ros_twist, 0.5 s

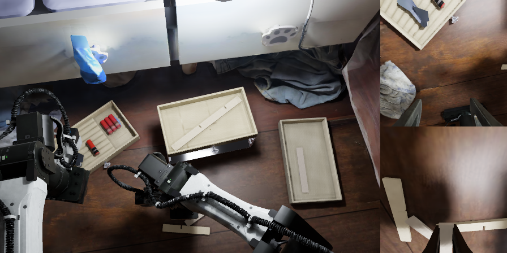R 262 21 31, -2 -3 -100, 99 -11 -2, 16. L 306 266 180, -1 0 -100, -26 -97 0, 60. Camera 143 26 967, 32 -5 -95, -14 -99 0

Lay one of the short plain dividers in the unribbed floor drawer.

right_twist: {linear: {x: -0.002, y: 0.000, z: 0.001}, angular: {x: 0.00, y: 0.00, z: 0.00}}
right_gripper: {position: 0.010}
left_twist: {linear: {x: 0.000, y: 0.000, z: 0.000}, angular: {x: 0.00, y: 0.00, z: 0.00}}
left_gripper: {position: 0.060}
